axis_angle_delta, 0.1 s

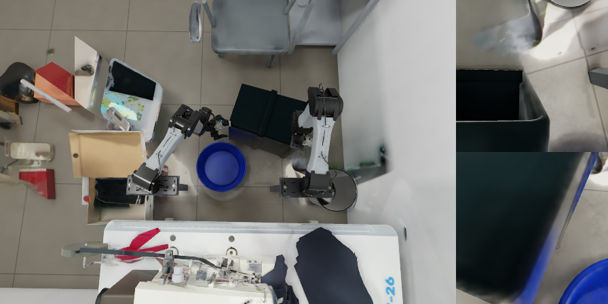R -342 -25 341, -7 79 -61, 100 10 1, 89. L -232 370 445, 15 29 -95, 96 -27 7, 0. Camera 18 -6 1705, -16 0 -99, -2 100 0

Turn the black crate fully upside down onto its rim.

right gripper: 8.9
left position: 0.0 0.5 -0.1; rotation: 0.93 0.08 -0.36 1.6
